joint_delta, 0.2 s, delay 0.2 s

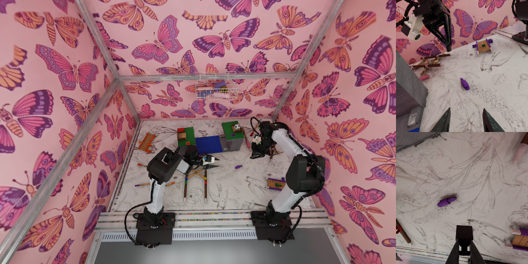R joints 1 99 82 -75 -13 10, 305 -261 125, -4 23 -97, -17 -96 -22, 12. L joints -32 120 47 57 62 34, 285 -45 91, -8 -99 -12, -94 12 -33, 36. Camera -121 73 886, 64 0 -77, -2 -100 -1

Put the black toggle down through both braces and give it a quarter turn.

R487334291789269344488 L500500500500500500501
